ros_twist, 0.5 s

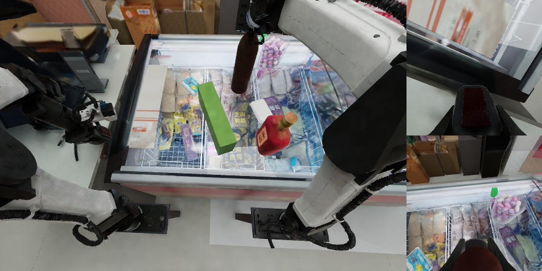R 540 -114 252, 81 -11 -58, -13 -99 1, 27. L 242 371 67, 7 -22 -97, -91 -42 3, 44. Camera 23 10 545, 42 3 -90, 4 -100 -2

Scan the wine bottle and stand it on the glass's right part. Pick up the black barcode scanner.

right_twist: {linear: {x: -0.022, y: -0.010, z: 0.091}, angular: {x: 0.03, y: -0.16, z: 0.12}}
right_gripper: {position: 0.008}
left_twist: {linear: {x: 0.048, y: -0.063, z: 0.023}, angular: {x: -0.02, y: -0.21, z: -0.20}}
left_gripper: {position: 0.020}
